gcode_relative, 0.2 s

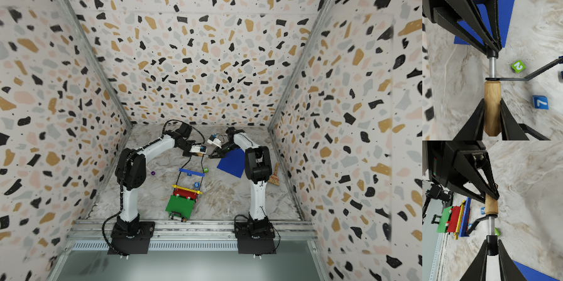R 380 -82 109, -16 79 -59, 85 -19 -49, 17. L 397 6 113, 14 -54 -83, -93 22 -30, 24. Camera -133 -52 872, 64 -3 -76, 0 -100 4

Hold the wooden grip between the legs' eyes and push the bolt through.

T1 G91 G1 X0.0 Y0.0 Z0.0 A0.0 B0.0 C0.0 S0.0
T2 G91 G1 X0.1 Y1.8 Z1.9 A0.1 B-0.2 C-0.3 S0.0
